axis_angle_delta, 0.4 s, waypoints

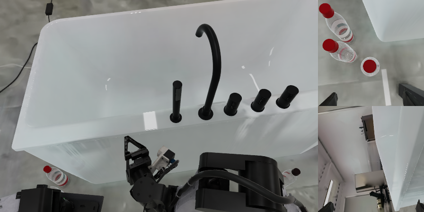R 179 134 658, 84 53 -10, -16 8 -98, 91. L 53 479 322, 59 7 -81, 12 -99 0, 74. Camera -84 -4 1285, 56 8 -83, 9 -100 -4

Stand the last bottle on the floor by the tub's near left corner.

done
